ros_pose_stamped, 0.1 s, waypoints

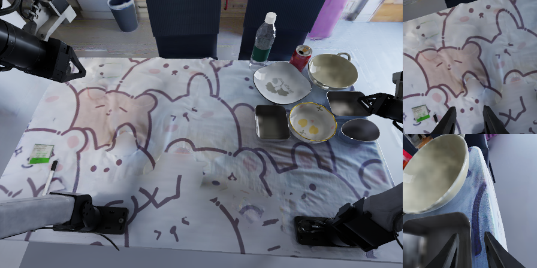R 416 -525 40, 75 27 -60, 2 -92 -39, 34. L 270 299 310, 46 -12 -88, -27 -96 -1, 34. Camera -32 5 617, 46 5 -89, 5 -100 -3
right_pose: {position: {x: 0.4158, y: -0.5249, z: 0.0402}, orientation: {x: -0.891, y: 0.074, z: -0.408, w: 0.183}}
right_gripper: {position: 0.0336}
left_pose: {position: {x: 0.2702, y: 0.2995, z: 0.3099}, orientation: {x: 0.961, y: -0.136, z: 0.241, w: 0.027}}
left_gripper: {position: 0.0339}

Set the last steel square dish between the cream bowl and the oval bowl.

right_pose: {position: {x: 0.4161, y: -0.5287, z: 0.0601}, orientation: {x: -0.892, y: 0.076, z: -0.406, w: 0.185}}
right_gripper: {position: 0.0337}
left_pose: {position: {x: 0.2710, y: 0.2997, z: 0.3098}, orientation: {x: 0.960, y: -0.136, z: 0.241, w: 0.028}}
left_gripper: {position: 0.0338}
